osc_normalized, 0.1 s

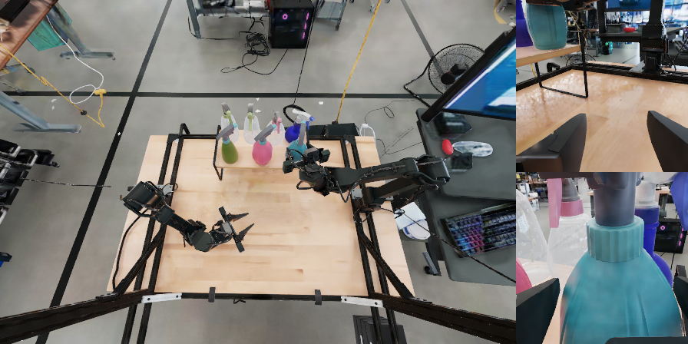R 165 -140 244, 93 32 -19, 32 -95 -3, 78. L -95 49 136, 50 -86 -4, -86 -50 -3, 40. Camera -253 8 928, 42 1 -91, 1 -100 0

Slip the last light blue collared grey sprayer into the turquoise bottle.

[-0.003, -0.001, 0.002, 0.000, 0.000, 0.000, -1.00, 0.000, 0.000, 0.000, 0.000, 0.000, 0.000, -0.01]
